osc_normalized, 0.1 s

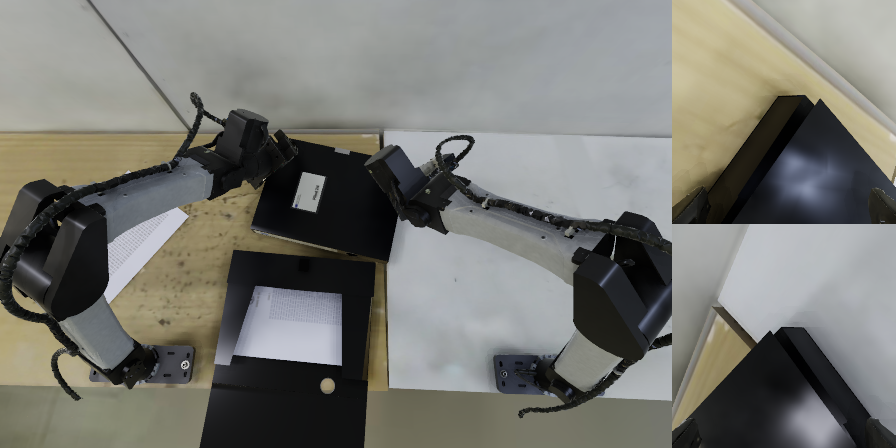R 393 -112 73, 63 0 -77, -67 -50 -55, 93. L 448 154 59, 55 -28 -78, 39 -75 54, 93. Camera 57 3 737, 33 2 -95, 2 -100 -2

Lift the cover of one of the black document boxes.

[-0.030, 0.015, 0.052, -0.019, -0.079, 0.059, -1.00, -0.033, -0.008, 0.071, -0.037, -0.082, -0.071, -1.00]
